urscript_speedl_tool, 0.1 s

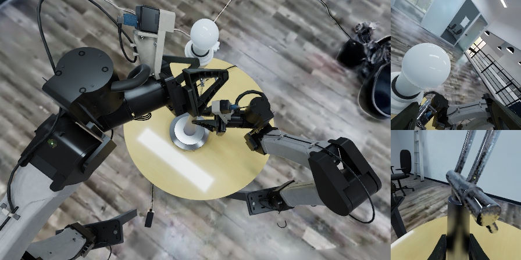R 50 592 216, -100 3 2, 2 -4 100, 27. L 45 302 197, 87 6 48, 40 -64 -66, 92. Camera 775, 8 96 28, 100 -8 0

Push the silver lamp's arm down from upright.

speedl(in_tool([0.000, 0.000, 0.000, 0.00, 0.00, 0.00]), a=5) # right
rq_move(255) # right
speedl(in_tool([0.108, -0.107, -0.002, 0.03, 0.06, 0.00]), a=5) # left
rq_move(0) # left
